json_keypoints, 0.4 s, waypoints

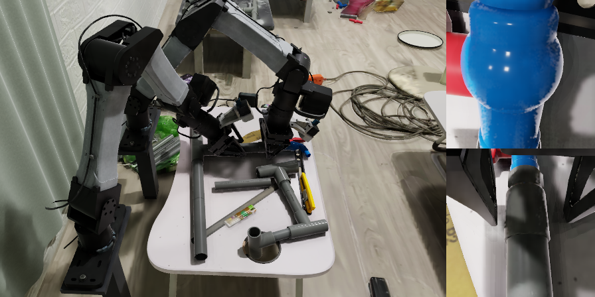R 291 125 19, 76 8 -65, 10 -100 0, 56. L 367 123 18, -20 2 -98, 15 -99 -5, 55. Camera 275 -654 653, -3 77 -64, 100 4 0
{"right": {"points": [200.3, 115.9, 96.2, 287.7, 163.0, 18.7, 295.2, 86.9, 18.6]}, "left": {"points": [390.7, 121.0, 135.9, 372.6, 86.3, 16.4, 361.5, 160.6, 20.2]}}

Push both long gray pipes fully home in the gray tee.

{"right": {"points": [191.9, 23.1, 243.0, 255.1, 78.3, 148.9, 274.7, 3.3, 149.9]}, "left": {"points": [317.9, 182.1, 287.6, 335.3, 145.9, 168.3, 326.5, 221.5, 168.3]}}
